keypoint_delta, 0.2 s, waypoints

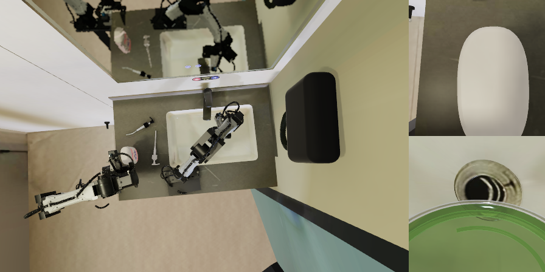R 65 1347 130, -31 93 -20, 94 33 8, 69. L -399 1119 -29, -10 87 47, 98 2 17, 93. Camera 1445, 0 100 10, 100 0 0

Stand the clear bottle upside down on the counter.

R501489500538513503460485496 L500500500504500501496500499
